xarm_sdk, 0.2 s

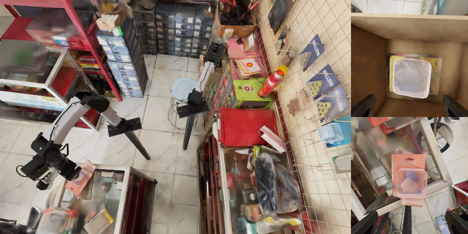R 231 -490 456, 19 -19 -96, -69 -72 0, 92. L -428 562 127, -33 2 -94, 27 96 -7, 91. Camera 466 -26 1313, -39 11 -91, 28 96 0
right.set_servo_cartesian([231.4, -490.4, 456.3, 179.9, -15.5, -43.8])
right.set_gripper_position(849)
left.set_servo_cartesian([-428.2, 561.7, 126.8, -175.7, -18.8, 162.8])
left.set_gripper_position(839)

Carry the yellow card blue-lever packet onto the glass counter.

right.set_gripper_position(850)
left.set_servo_cartesian([-433.5, 562.8, 109.6, -176.2, -19.9, 163.9])
left.set_gripper_position(849)
